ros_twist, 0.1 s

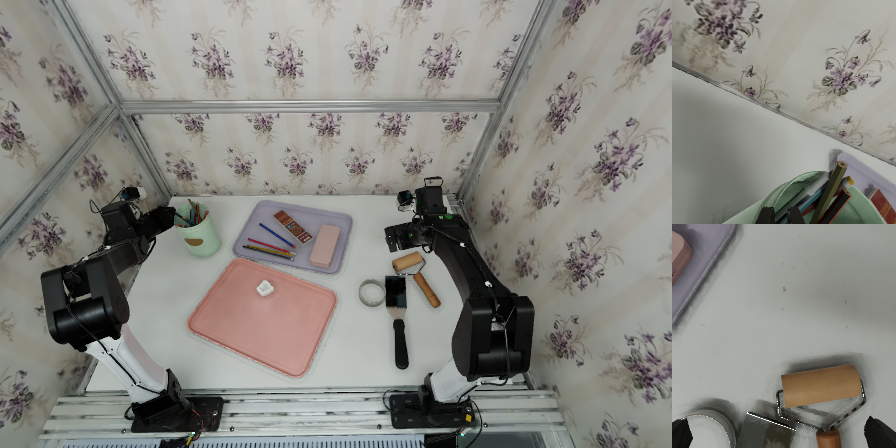R 404 -267 186, 55 14 -82, 25 -97 1, 84. L 519 430 177, 93 -14 -35, 6 -86 50, 4. Camera -138 -63 878, 65 -2 -76, -2 -100 1

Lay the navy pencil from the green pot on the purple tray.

right_twist: {linear: {x: 0.000, y: 0.000, z: 0.000}, angular: {x: 0.00, y: 0.00, z: 0.00}}
right_gripper: {position: 0.085}
left_twist: {linear: {x: -0.002, y: -0.001, z: -0.004}, angular: {x: 0.00, y: 0.00, z: 0.00}}
left_gripper: {position: 0.000}
